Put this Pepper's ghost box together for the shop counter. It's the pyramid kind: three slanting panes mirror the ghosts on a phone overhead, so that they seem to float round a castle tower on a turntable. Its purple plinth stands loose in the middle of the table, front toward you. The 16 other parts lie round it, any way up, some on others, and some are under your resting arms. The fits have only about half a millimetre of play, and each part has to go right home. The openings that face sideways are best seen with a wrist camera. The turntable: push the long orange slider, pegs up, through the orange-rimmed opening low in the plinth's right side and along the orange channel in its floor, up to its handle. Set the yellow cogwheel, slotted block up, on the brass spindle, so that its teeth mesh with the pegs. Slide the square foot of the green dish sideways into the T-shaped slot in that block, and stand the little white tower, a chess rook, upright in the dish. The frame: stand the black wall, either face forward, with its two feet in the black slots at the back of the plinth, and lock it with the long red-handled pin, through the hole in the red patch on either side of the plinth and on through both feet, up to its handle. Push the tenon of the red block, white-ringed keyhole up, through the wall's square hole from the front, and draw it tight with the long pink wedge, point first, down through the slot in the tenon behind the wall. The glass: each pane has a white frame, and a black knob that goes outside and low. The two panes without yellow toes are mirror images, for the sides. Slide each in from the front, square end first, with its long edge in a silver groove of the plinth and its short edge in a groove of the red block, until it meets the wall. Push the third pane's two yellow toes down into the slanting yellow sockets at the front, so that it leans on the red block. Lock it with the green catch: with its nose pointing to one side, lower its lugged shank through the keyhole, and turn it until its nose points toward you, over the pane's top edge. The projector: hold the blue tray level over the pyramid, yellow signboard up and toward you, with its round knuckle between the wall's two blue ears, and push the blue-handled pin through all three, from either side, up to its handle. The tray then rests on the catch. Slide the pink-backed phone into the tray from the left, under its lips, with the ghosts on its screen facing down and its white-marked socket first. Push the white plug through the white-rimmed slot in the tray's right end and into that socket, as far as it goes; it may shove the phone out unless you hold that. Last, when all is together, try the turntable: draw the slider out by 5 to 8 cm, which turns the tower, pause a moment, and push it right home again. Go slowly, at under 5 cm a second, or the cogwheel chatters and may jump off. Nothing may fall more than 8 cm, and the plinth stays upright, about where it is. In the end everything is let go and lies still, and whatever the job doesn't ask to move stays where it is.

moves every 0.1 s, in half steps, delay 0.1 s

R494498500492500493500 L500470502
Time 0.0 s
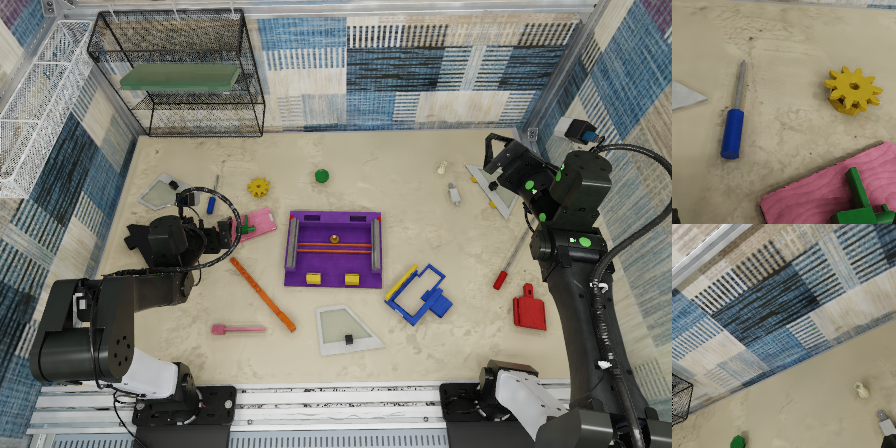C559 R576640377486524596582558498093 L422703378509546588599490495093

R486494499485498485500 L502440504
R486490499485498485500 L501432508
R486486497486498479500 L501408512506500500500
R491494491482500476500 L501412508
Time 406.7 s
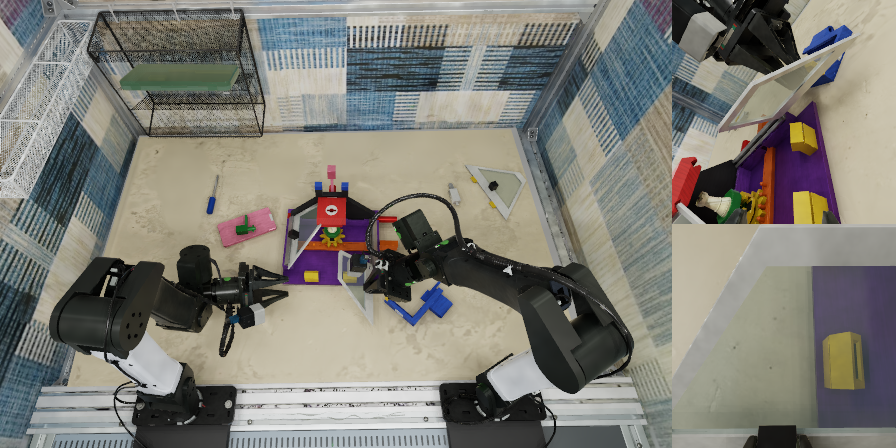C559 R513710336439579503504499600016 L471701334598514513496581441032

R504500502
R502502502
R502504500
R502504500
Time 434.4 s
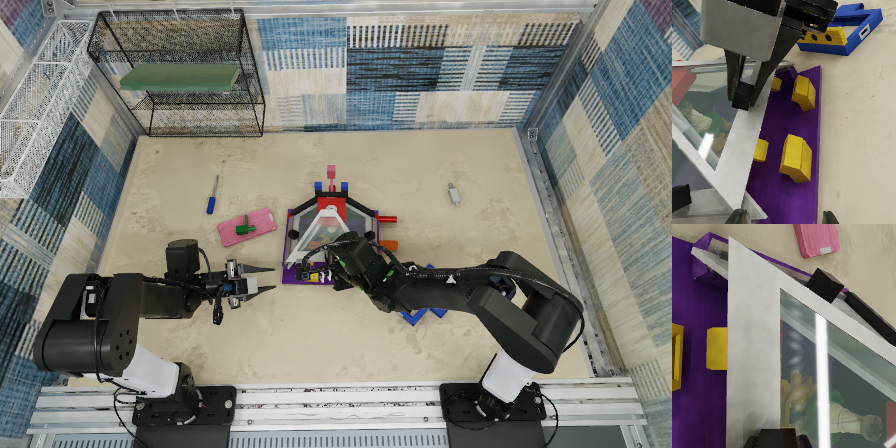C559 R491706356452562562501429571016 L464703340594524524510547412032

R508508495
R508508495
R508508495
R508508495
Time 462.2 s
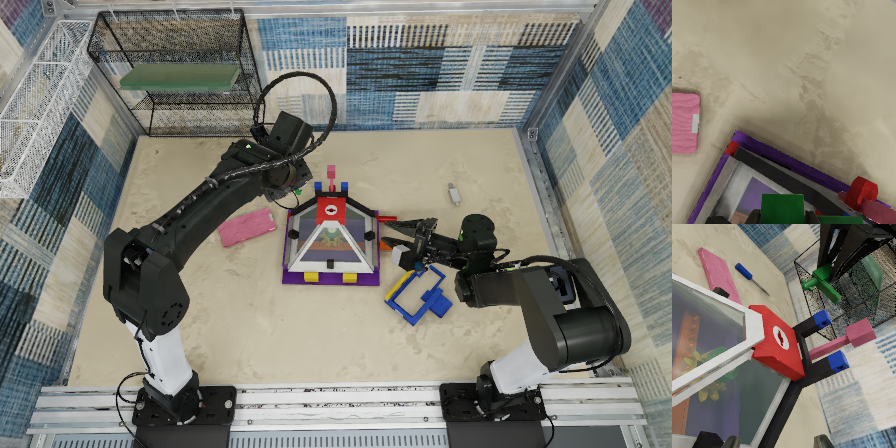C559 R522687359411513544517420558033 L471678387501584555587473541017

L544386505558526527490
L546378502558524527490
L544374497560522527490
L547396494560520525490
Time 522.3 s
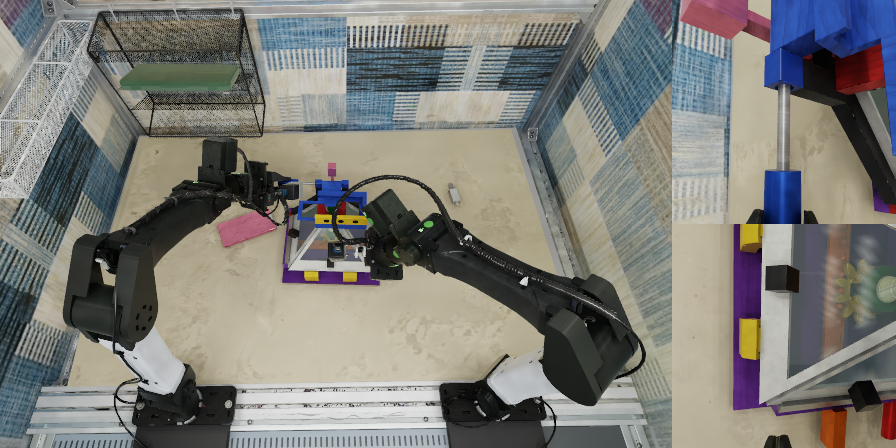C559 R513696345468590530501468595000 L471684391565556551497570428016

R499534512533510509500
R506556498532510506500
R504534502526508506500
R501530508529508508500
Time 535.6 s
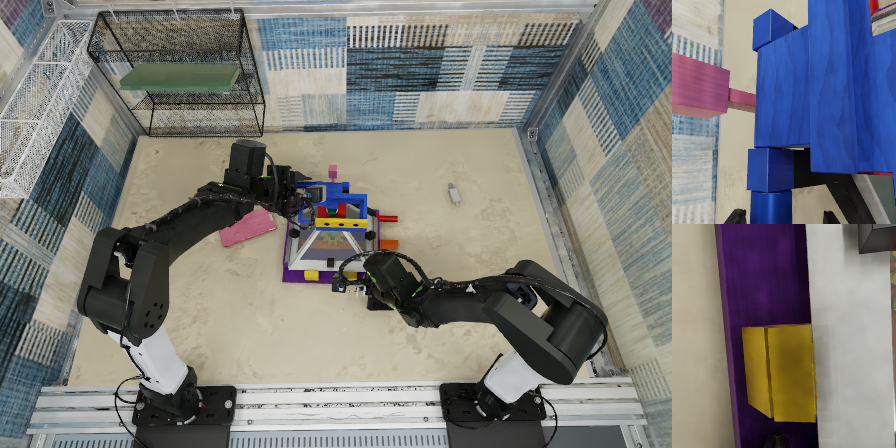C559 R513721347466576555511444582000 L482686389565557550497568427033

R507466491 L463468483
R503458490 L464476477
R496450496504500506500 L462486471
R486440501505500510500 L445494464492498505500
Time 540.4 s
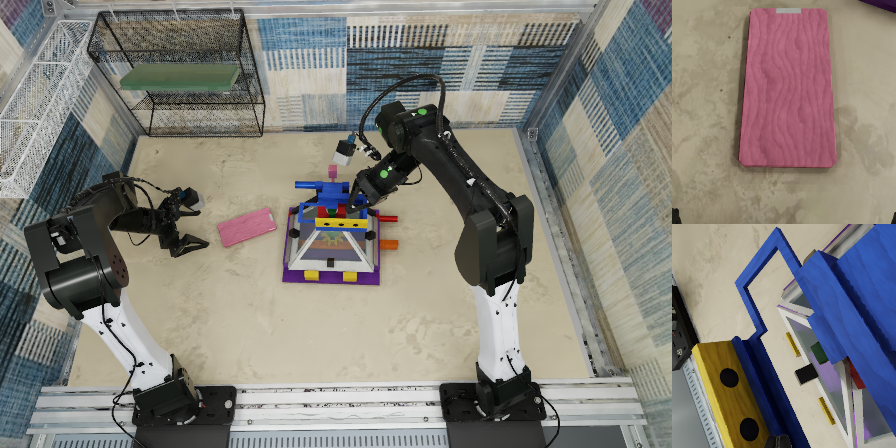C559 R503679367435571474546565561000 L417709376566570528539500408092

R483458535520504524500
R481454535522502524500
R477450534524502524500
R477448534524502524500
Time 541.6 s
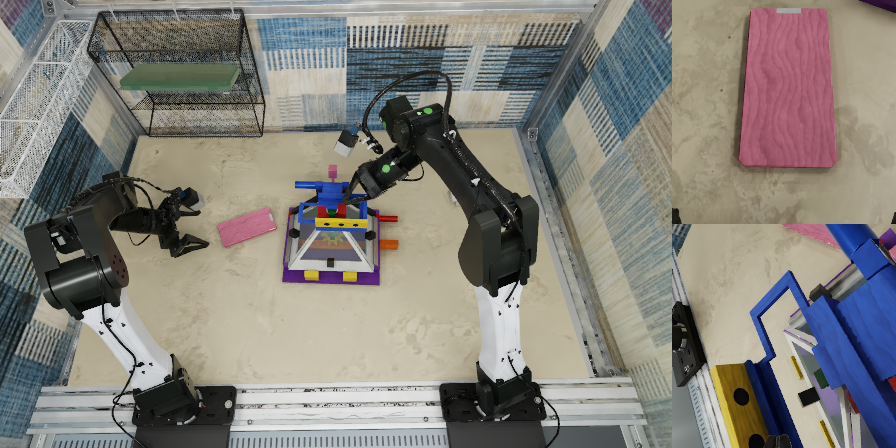C559 R501674371427566480541565564000 L417709376566570528539500408092

R500502502
R502506500
R502506500
R502506500
R500506500
R500506500
R500506500
R500506500
R500506500
R500506500
R500506500 L519520510
R500506500 L535538517
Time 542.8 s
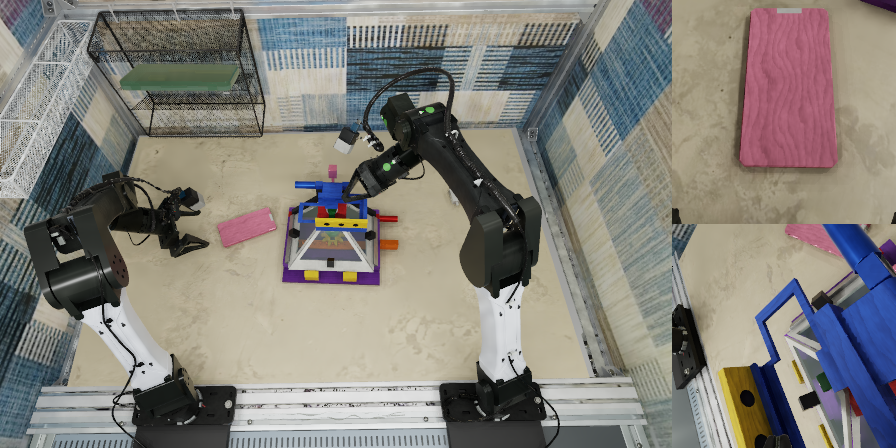C559 R501673371427565481540565565000 L417710376565570528539501408092

R500506500 L535538517
R500506500 L534538521
R500504500 L526532522
R500504500 L524530522
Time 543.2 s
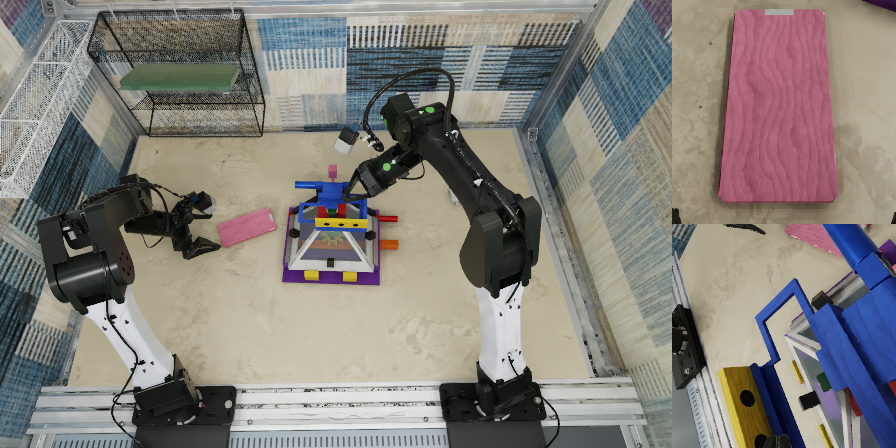C559 R501673371427565481540565565000 L423715377566570527538500407092

R500504500 L523526518
R500504500 L517522517
R500504500 L513520515
R500504500 L511518513
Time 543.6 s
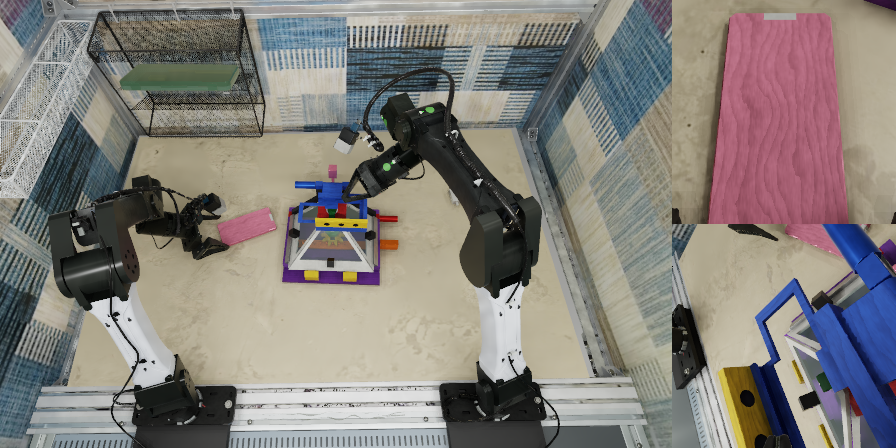C559 R501673371427565481540565565000 L426719378566570527538500408092

R500504500 L511518511
R500504500 L511518511
L509518511
R500504500 L509518509
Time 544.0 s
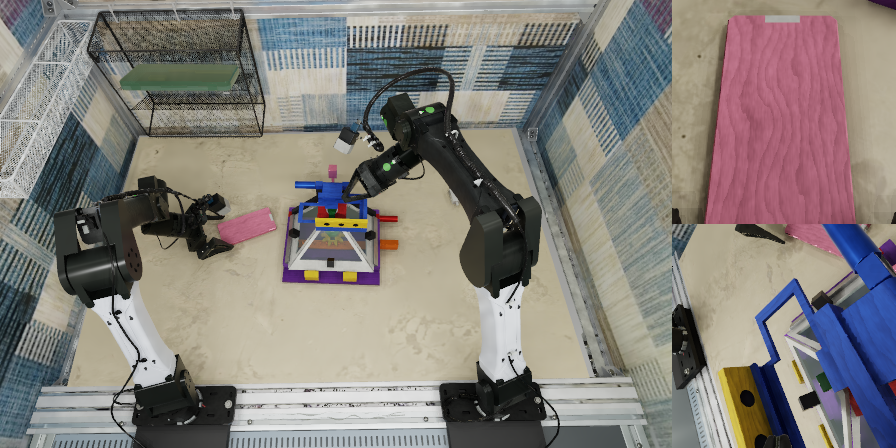C559 R501673371427565481540565565000 L428721380566569528538500408092

R500504500 L506514506
L502510504
L500508504
L500508504
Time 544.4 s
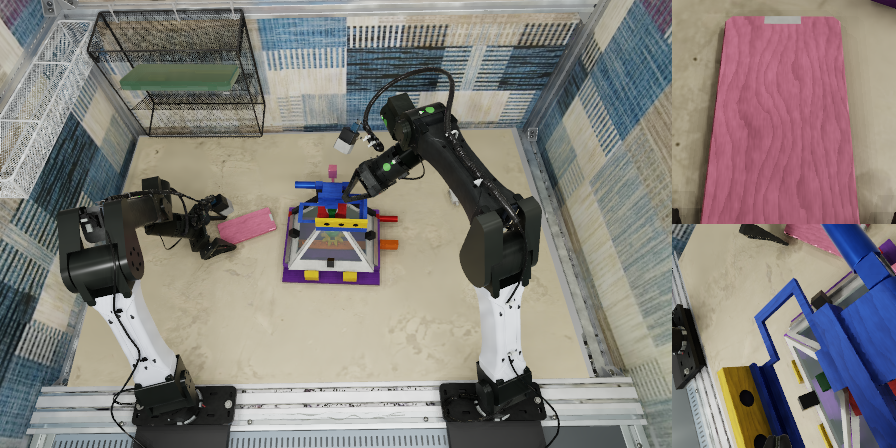C559 R501673371427565481540564565000 L429722380567569528539500408092

L500508504
L500506502
L498504502
hold
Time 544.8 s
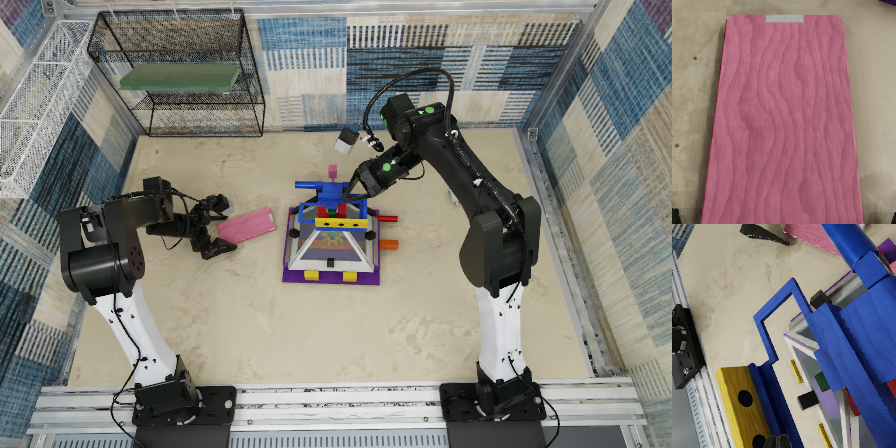C559 R501674371427565481541564565000 L430722380566570528539500408092

hold
hold
hold
hold
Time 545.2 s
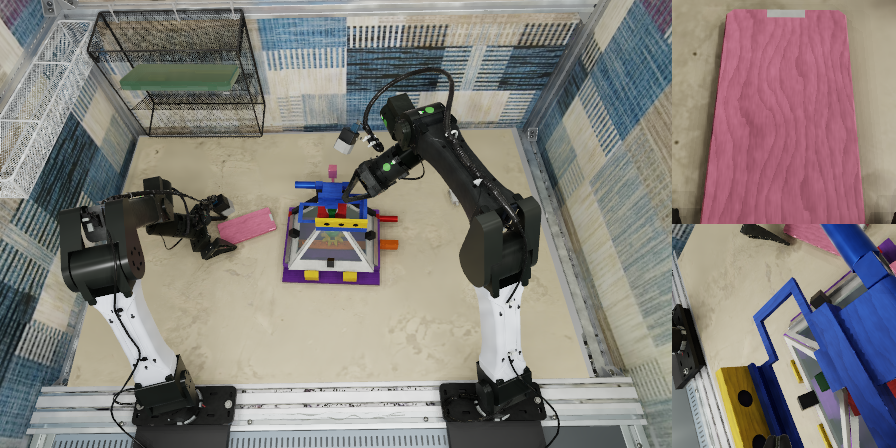C559 R501674371427565481541564565000 L429723380565570528539500408092

L498500502500500500460
L496500504500500500460
L496500504500500500460
L496500504500500500460
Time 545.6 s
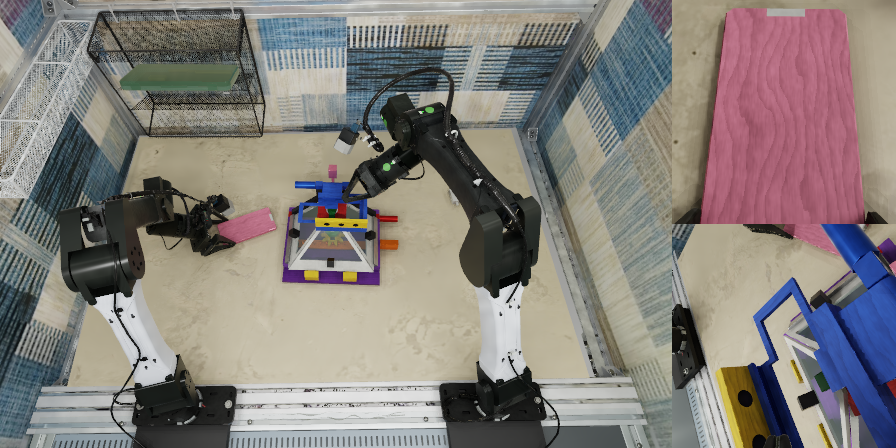C559 R501674371427565481541564565000 L429723380565570528539500408070

L496500502500500500460
L496500502500500500460
L496500502
hold
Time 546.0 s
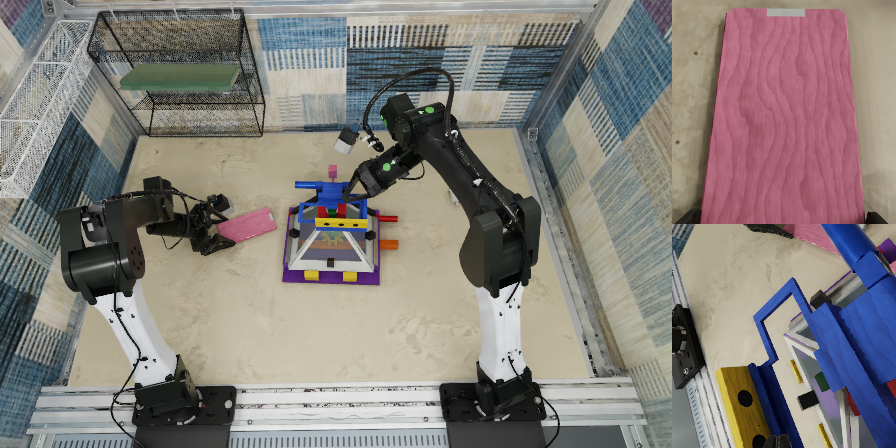C559 R501674371427565481541564565000 L429723381565570528539500408070

hold
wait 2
L500484502
L500470504
L492442499
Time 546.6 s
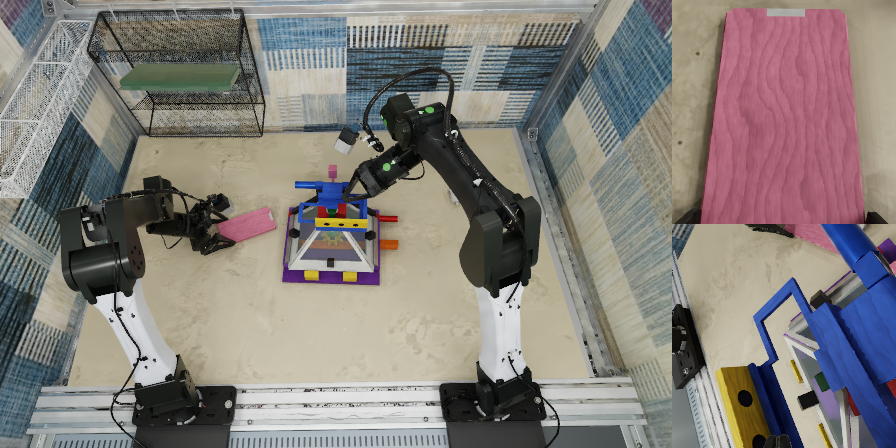C559 R501674371427565481541564565000 L429723381565571527539499408070

L488418495
L471392484
L456370474
L466390479506500500490
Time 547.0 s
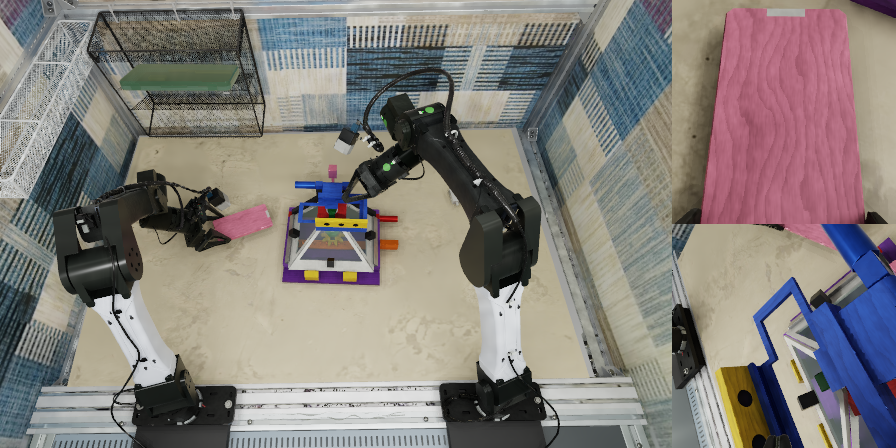C559 R501674371427565481541565565000 L426716380565571525539497408070

L483424481
L505460482
L511474485
L509472493
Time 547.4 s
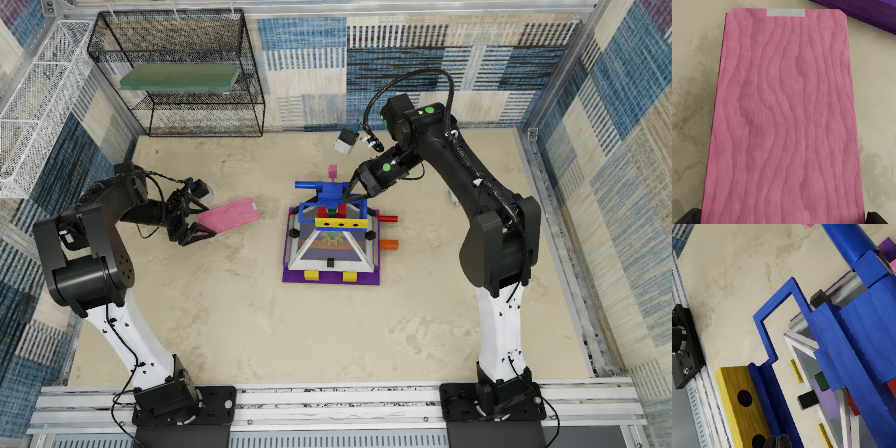C559 R501674371427565481541565565000 L421708379565572527540498408070

L508472495
L506472498506502498490
L506476500506500498490
L506484500
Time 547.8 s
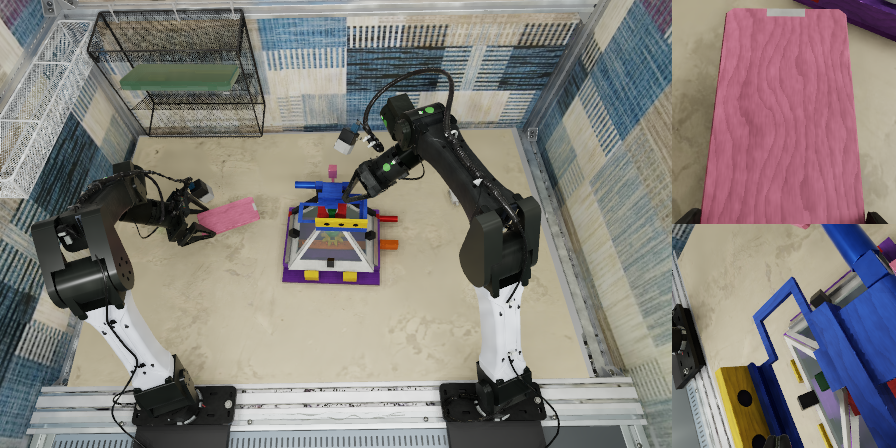C559 R501674371427565481541565565000 L422706378565572526540498408070

L504494500
hold
L502502500
L502504500
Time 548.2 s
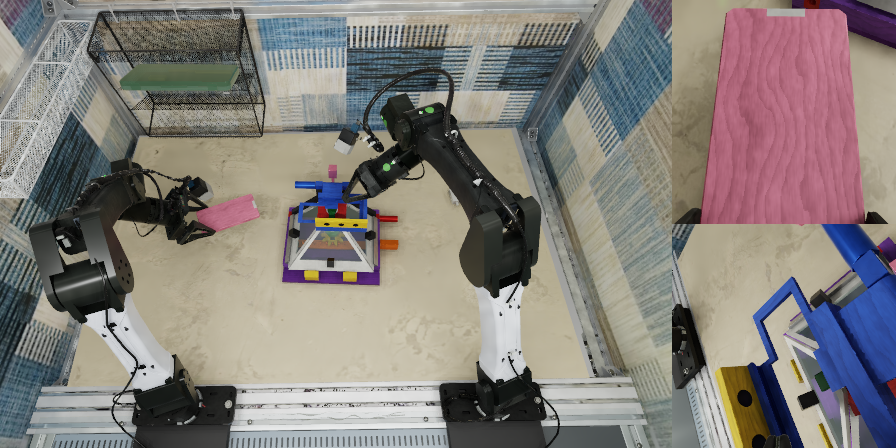C559 R501674371427565481541565565000 L422704378565571528539500408070

L502504500
L500506500
L500504500
hold
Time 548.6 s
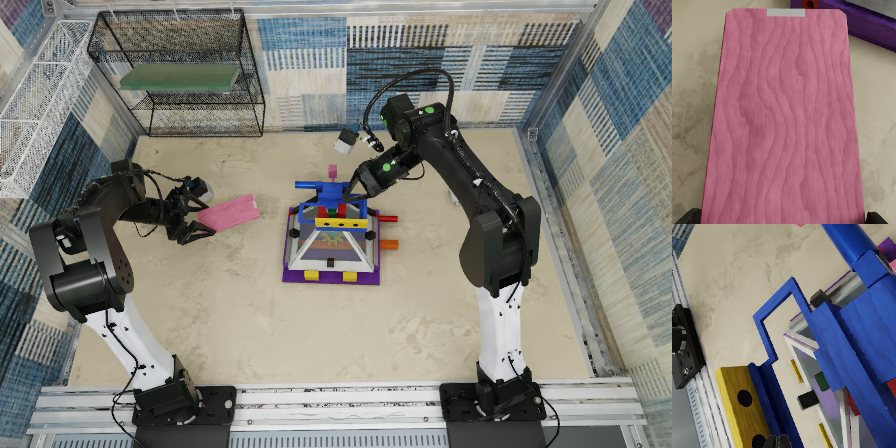C559 R501674371427565481541565565000 L422704378565571527539499408070

hold
hold
L516478503500510500490
L532452506500520502490
L550418506502530502490
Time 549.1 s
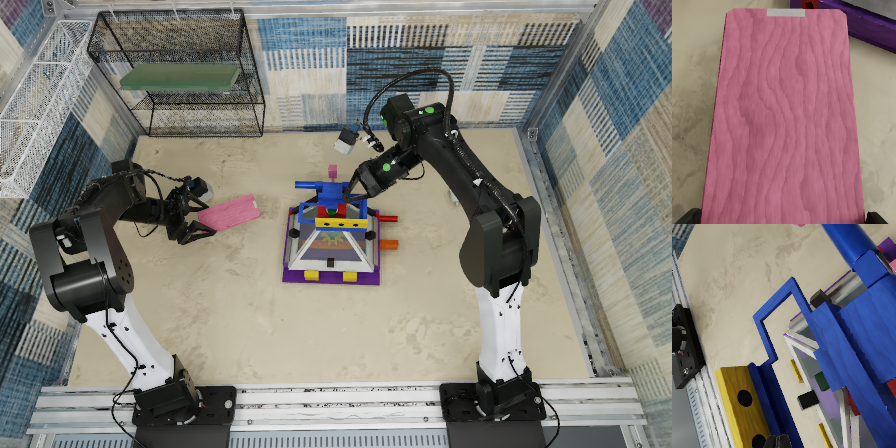C559 R501674371427565481541565565000 L423703378566571527538499408070

L558400501504538502490
L564400477498540502490
L567404459492542499490
L572434448490544499490
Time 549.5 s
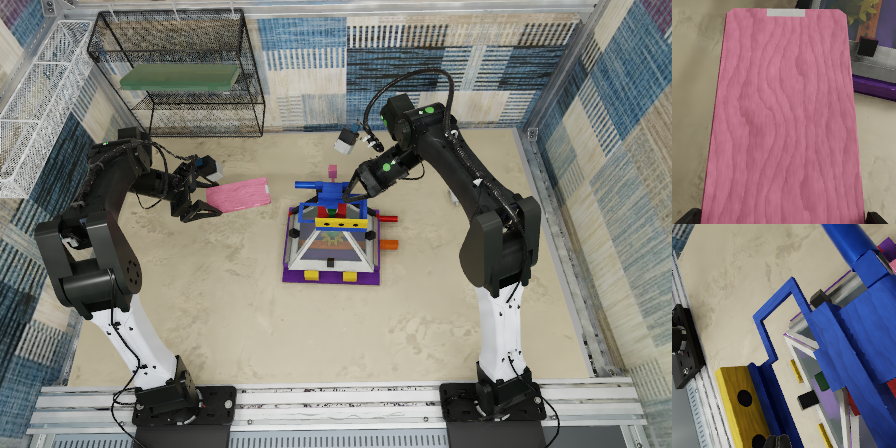C559 R501674371427565481541565565000 L433685381568570520521507403070

L577460442488544499490
L556490450486532499490
L549516466488522499490
L542528481492512499490
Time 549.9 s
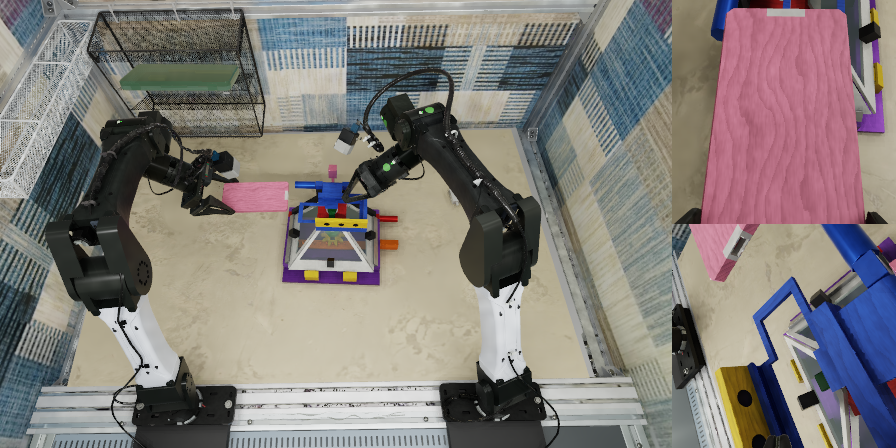C559 R501674371427565481541565565000 L445677375571570506501507400070

L543534489494508502490
L531526494496504502490
L524518502
L518514503
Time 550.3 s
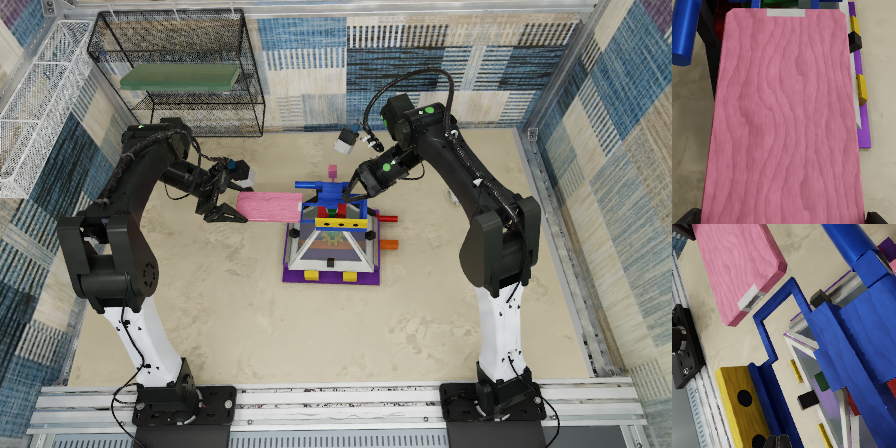C559 R501674371427565481541565565000 L451681372571570500496503400070

L518514501
L520508500
L514500501
L510498501
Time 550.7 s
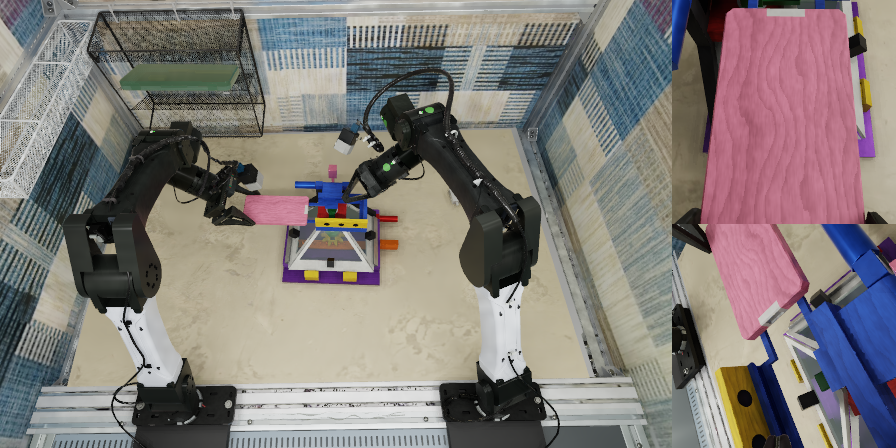C559 R501674371427565481541565565000 L454684372571570499497502400070

L510496499
L512500497
L512502497
L508500499
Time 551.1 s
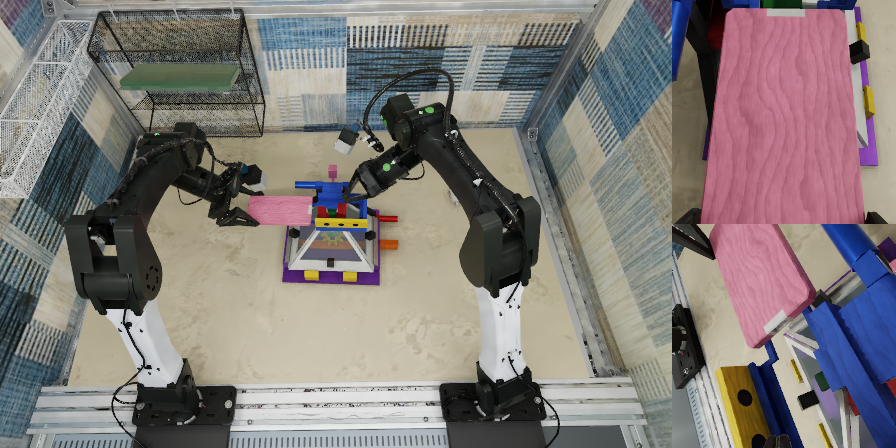C559 R501674371427565481541565565000 L457684372572570500497502400070

L502500500
hold
hold
L496500500
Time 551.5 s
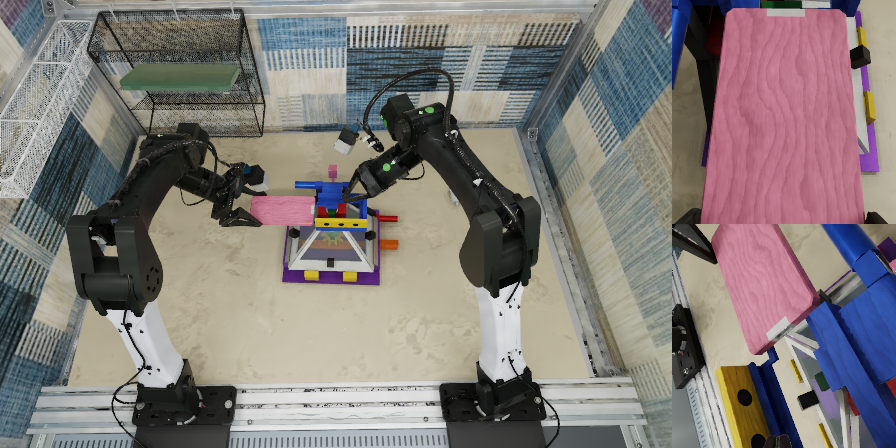C559 R501674371427565481541565565000 L458685372572569500498503400070

L496500500
L496500500
L496500500
L496500500
L496502500
L496502500
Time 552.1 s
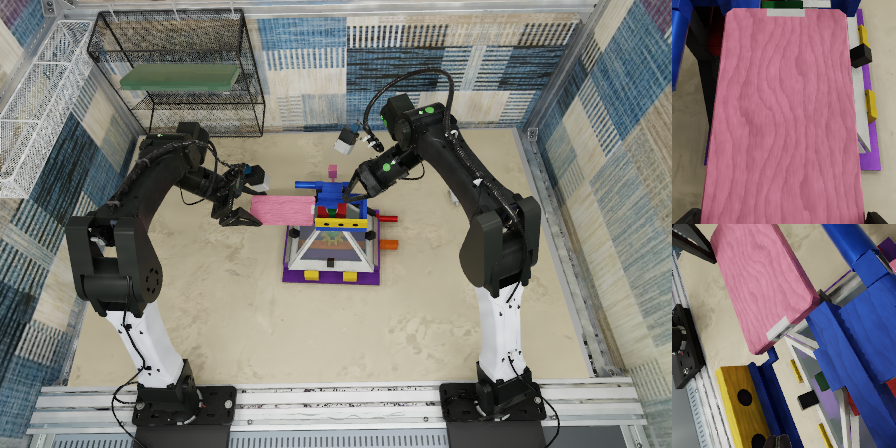C559 R501674371427565481541565565000 L458684372571570501497504400070

L496502500
L496502500
L500502498498500500490
L502504498
L502504498
L502504498
L504504498
L504502498
L506502498
L508502501
L508502501
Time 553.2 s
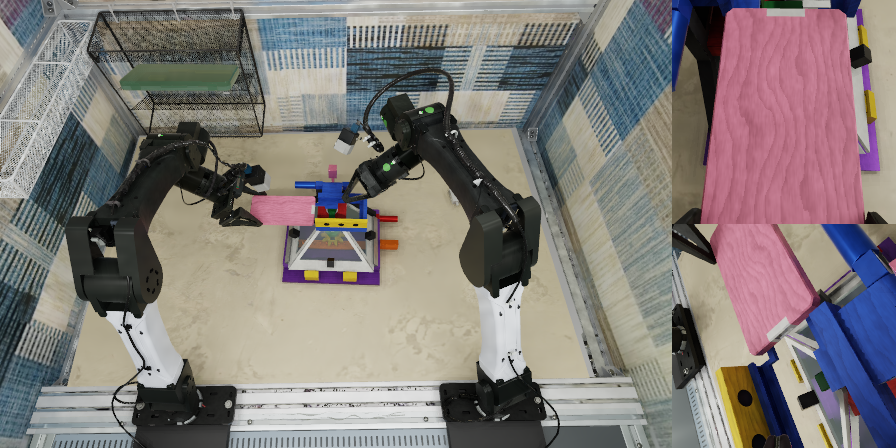C559 R501674371427565481541565565000 L458684372571570501498503400070

L508502499
L508502499
L508502499
L508502499
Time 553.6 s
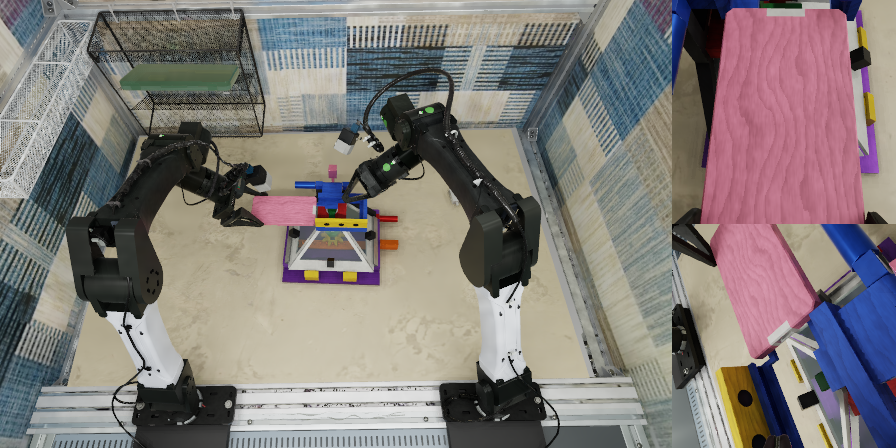C559 R501674371427565481541565565000 L459684372571570500498503400070

L508502501
L510504501
L510502503
L510502503
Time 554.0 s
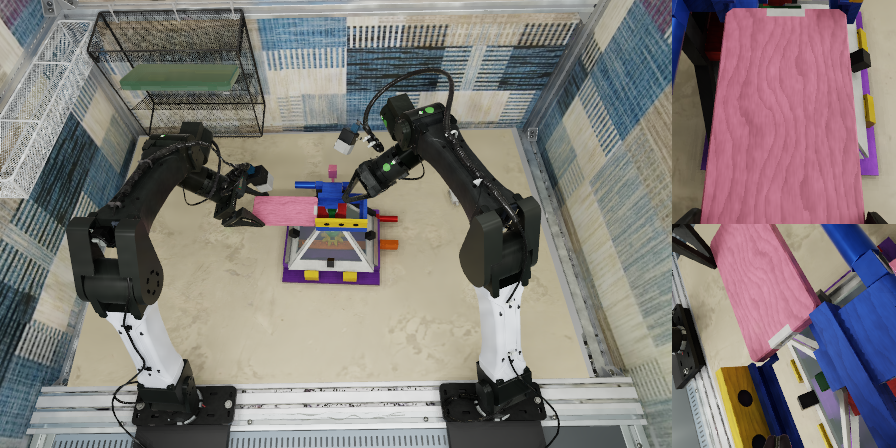C559 R501674371427565481541565565000 L459684372571570500498503400070

L508502501
L508502501
L510502501
L512502501
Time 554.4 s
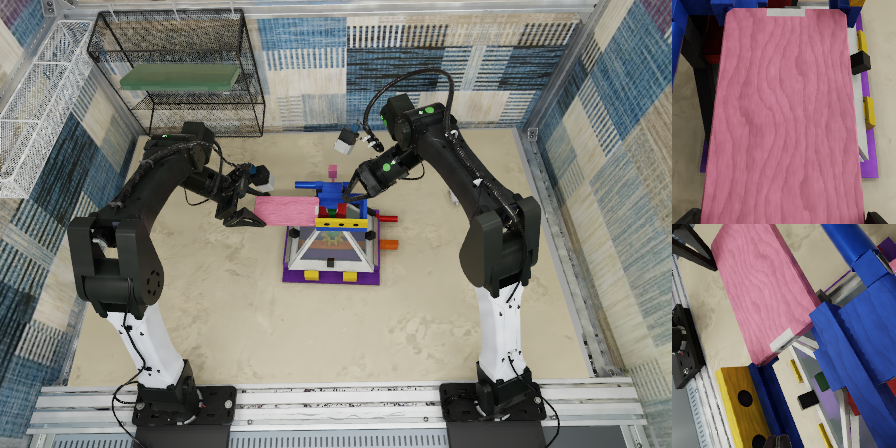C559 R501674371427565481541565565000 L460684372571570500498503400070

L512502501
L514502501
L514502501
L514502501
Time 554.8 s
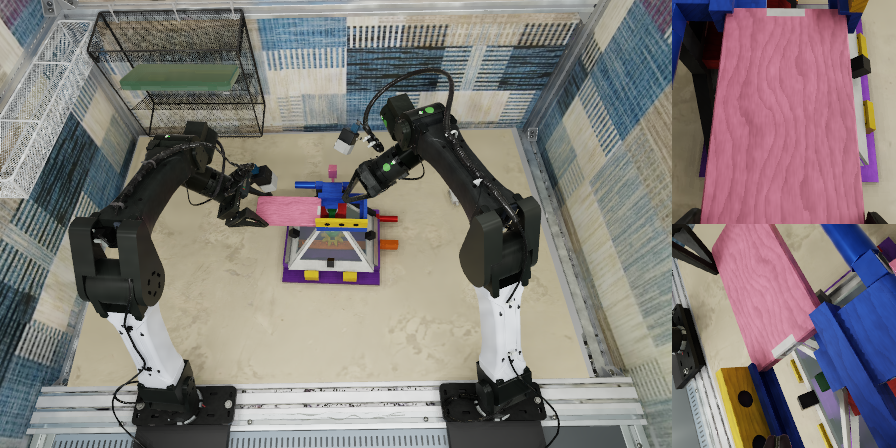C559 R501674371427565481541565565000 L461684372571571500498503400070

L514502503
L510502503
L506502502
L506502500
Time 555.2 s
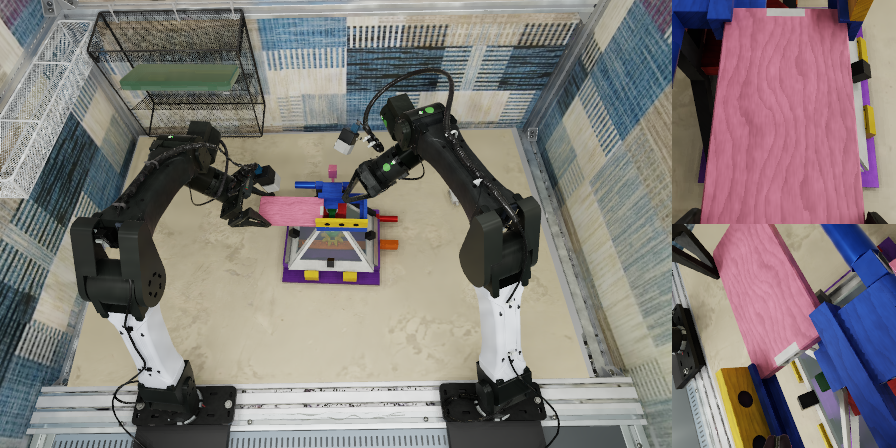C559 R501674371427565481541565565000 L463684372571571500498502400070

L504502500
L504502500
hold
hold
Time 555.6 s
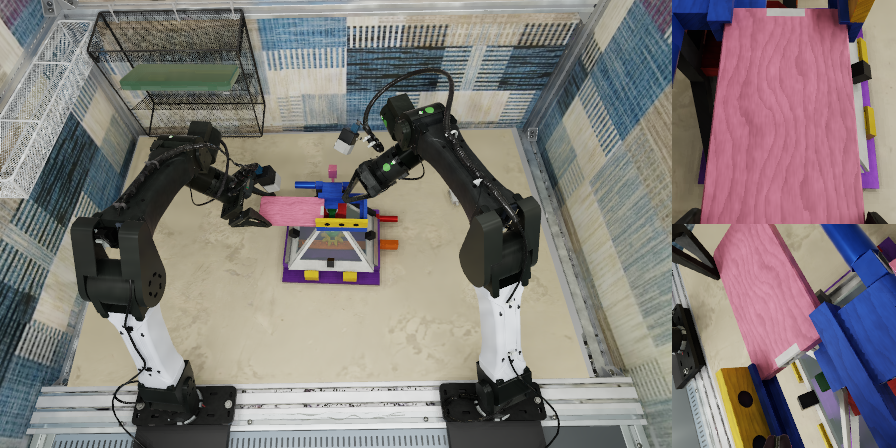C559 R501674371427565481541565565000 L463684372571570500498503400070

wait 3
L512500501
L522500500
L530500500
L532500501
L530500500
